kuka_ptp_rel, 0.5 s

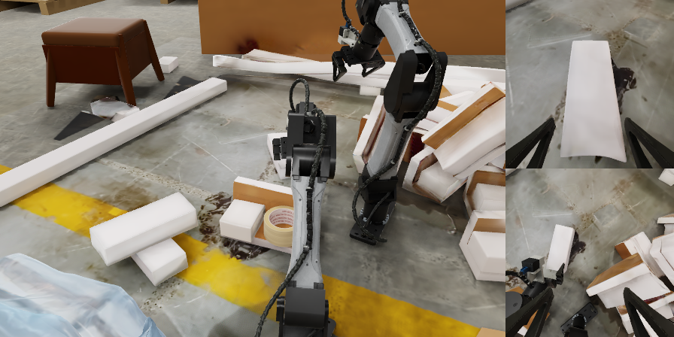R joints -52 76 99 -83 -6 -12, 183 -439 314, 38 -32 -87, -63 -78 2, 93. L joints -64 136 107 -13 -11 -9, 301 -327 77, 48 -58 -66, -77 -63 -1, 93. Camera -143 626 684, 44 -72 -54, -85 -52 0

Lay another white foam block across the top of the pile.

R: PTP_REL {A1 -0.02, A2 -0.03, A3 -0.01, A4 0.08, A5 -0.09, A6 0.00}
R: GRIP(93.2)
L: PTP_REL {A1 -0.55, A2 3.04, A3 3.20, A4 -0.56, A5 -1.78, A6 -1.59}
